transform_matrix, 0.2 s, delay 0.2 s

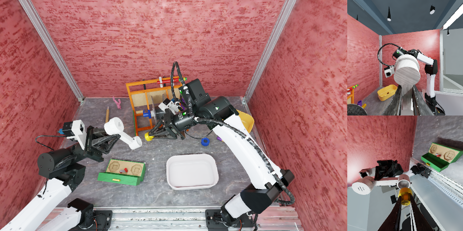R 186 1 398, -16 88 -45, 5 -45 -89, 17. L 161 109 439, 17 -88 44, -98 -19 1, 18. Camera -131 -60 883, 63 -1 -77, -1 -100 0
right matrix: 0.986 0.045 -0.160 0.186 0.164 -0.450 0.878 0.001 -0.032 -0.892 -0.451 0.398; gripper: 0.017
left matrix: -0.077 -0.982 0.170 0.161 0.429 -0.187 -0.884 0.109 0.900 0.005 0.436 0.439; gripper: 0.018

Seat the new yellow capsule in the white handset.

right matrix: 0.985 0.058 -0.161 0.185 0.170 -0.438 0.882 0.001 -0.019 -0.897 -0.442 0.401; gripper: 0.002
left gripper: 0.003
